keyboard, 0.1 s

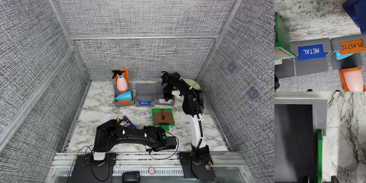R 235 771 589, 1 100 -3, -8 -3 -100, 24. L 51 706 312, -19 60 77, -98 -18 -10, 25. Camera 856, -1 75 66, 100 2 0

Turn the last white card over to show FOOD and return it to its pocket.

R> f3
